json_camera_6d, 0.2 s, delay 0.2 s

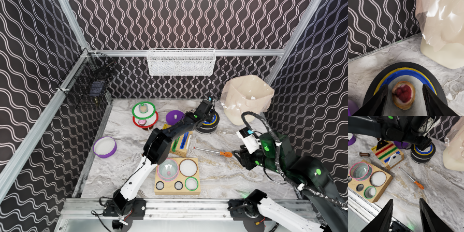R 266 142 639, -35 -4 94, 86 -40 31, 44. L 215 -26 986, 44 -22 87, 86 38 -34, 58. Camera 870, -1 -63 -77
{"right": {"position": [0.266, 0.142, 0.639], "rotation": [-0.358, -0.917, -0.174, 0.865, -0.396, 0.309], "gripper": 0.044}, "left": {"position": [0.215, -0.026, 0.986], "rotation": [0.254, -0.899, -0.356, 0.863, 0.377, -0.336], "gripper": 0.058}}

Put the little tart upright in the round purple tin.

{"right": {"position": [0.266, 0.142, 0.639], "rotation": [-0.358, -0.917, -0.175, 0.865, -0.396, 0.309], "gripper": 0.045}, "left": {"position": [0.214, -0.013, 1.000], "rotation": [0.276, -0.904, -0.326, 0.864, 0.382, -0.329], "gripper": 0.058}}
